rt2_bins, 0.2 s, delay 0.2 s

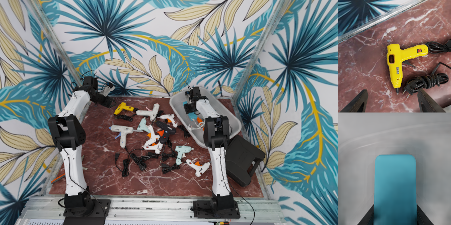R 598 -216 35, 48 11 -87, 31 -95 5, 46. L 578 315 121, 48 -28 -83, -48 -88 1, 65. Camera -65 -66 832, 62 -1 -78, 1 -100 1

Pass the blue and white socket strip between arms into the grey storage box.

0 128 128 128 128 128 128 253 128 128 128 128 128 128 75
